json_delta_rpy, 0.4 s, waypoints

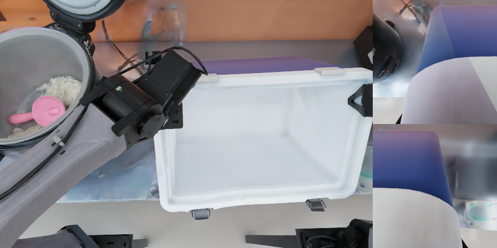R 307 -333 385, 47 7 -88, 8 -100 -3, 33. L 287 125 387, 47 -2 -88, 1 -100 3, 33. Camera 33 81 894, 40 -2 -92, -3 -100 1

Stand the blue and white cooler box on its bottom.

{"right": {"position": {"x": 188.2, "y": 12.5, "z": -17.9}, "rotation": {"roll": 0.6, "pitch": -2.6, "yaw": -1.2}, "grip": 0.00}, "left": {"position": {"x": 185.5, "y": 14.2, "z": -19.3}, "rotation": {"roll": -0.1, "pitch": -1.7, "yaw": 1.9}, "grip": 0.00}}
